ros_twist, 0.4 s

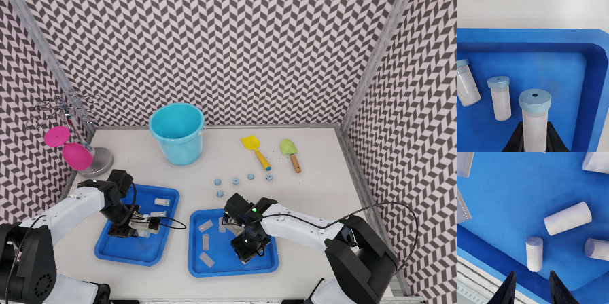R 153 -104 49, -9 16 -98, 60 -78 -19, 36. L 222 247 58, -4 -16 -99, -99 14 1, 22. Camera -124 -63 881, 64 1 -77, 0 -100 -1

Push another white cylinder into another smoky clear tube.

right_twist: {linear: {x: 0.001, y: 0.000, z: 0.001}, angular: {x: 0.00, y: 0.01, z: 0.00}}
right_gripper: {position: 0.035}
left_twist: {linear: {x: 0.003, y: 0.000, z: 0.002}, angular: {x: 0.01, y: 0.00, z: 0.01}}
left_gripper: {position: 0.017}
